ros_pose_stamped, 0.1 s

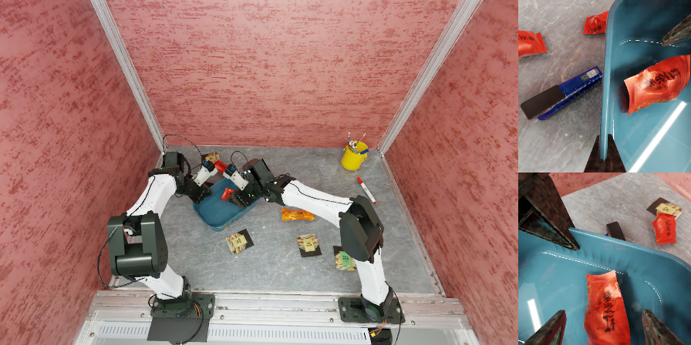R 356 154 153, 35 66 -67, 88 -48 -2, 71. L 362 256 138, 35 -48 -80, -69 -71 12, 4. Camera -128 57 876, 63 1 -78, 2 -100 0
right_pose: {position: {x: 0.3558, y: 0.1540, z: 0.1528}, orientation: {x: -0.788, y: -0.463, z: -0.345, w: 0.214}}
right_gripper: {position: 0.0710}
left_pose: {position: {x: 0.3623, y: 0.2558, z: 0.1376}, orientation: {x: 0.888, y: -0.338, z: 0.263, w: 0.169}}
left_gripper: {position: 0.0042}

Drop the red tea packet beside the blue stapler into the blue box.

right_pose: {position: {x: 0.3377, y: 0.1351, z: 0.1694}, orientation: {x: -0.774, y: -0.499, z: -0.330, w: 0.207}}
right_gripper: {position: 0.0714}
left_pose: {position: {x: 0.3631, y: 0.2562, z: 0.1372}, orientation: {x: 0.887, y: -0.338, z: 0.262, w: 0.171}}
left_gripper: {position: 0.0000}
